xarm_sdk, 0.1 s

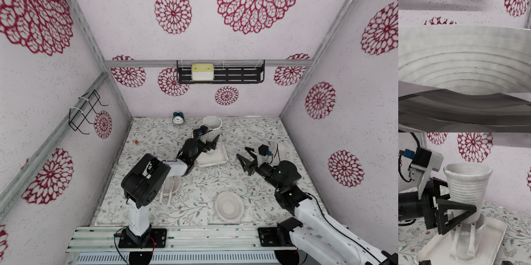R 292 -138 237, 79 62 -7, 62 -79 0, 56. L 451 -6 189, 82 -57 2, -57 -82 0, 91. Camera -54 60 800, 64 -1 -77, -1 -100 0
right.set_servo_cartesian([291.8, -138.3, 237.2, -179.7, -86.2, 37.7])
right.set_gripper_position(525)
left.set_servo_cartesian([451.4, -5.7, 189.0, 0.5, -89.1, 144.6])
left.set_gripper_position(846)

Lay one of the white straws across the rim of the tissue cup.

right.set_servo_cartesian([298.6, -129.3, 229.9, -165.8, -83.8, 17.0])
right.set_gripper_position(528)
left.set_servo_cartesian([407.9, 45.0, 185.8, 162.7, -85.7, -14.0])
left.set_gripper_position(842)
